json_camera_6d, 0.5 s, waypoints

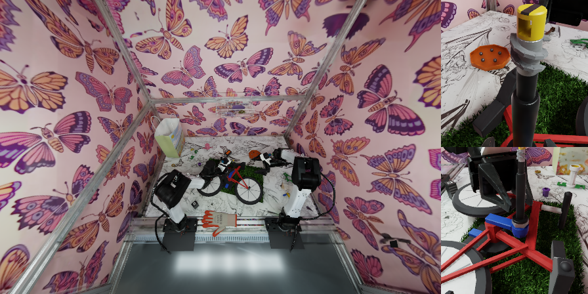R 234 127 845, -97 17 18, -2 -77 64, 93. L 75 143 859, 86 -19 47, 47 66 -59, 35. Camera 883, -2 -64 -77
{"right": {"position": [0.234, 0.127, 0.845], "rotation": [-0.251, -0.613, -0.749, -0.016, -0.771, 0.636], "gripper": 0.093}, "left": {"position": [0.075, 0.143, 0.859], "rotation": [0.197, -0.727, -0.658, 0.467, 0.660, -0.589], "gripper": 0.035}}

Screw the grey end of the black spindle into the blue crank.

{"right": {"position": [0.234, 0.127, 0.845], "rotation": [-0.251, -0.613, -0.749, -0.015, -0.771, 0.636], "gripper": 0.093}, "left": {"position": [0.079, 0.135, 0.854], "rotation": [0.176, -0.696, -0.697, 0.438, 0.689, -0.578], "gripper": 0.035}}
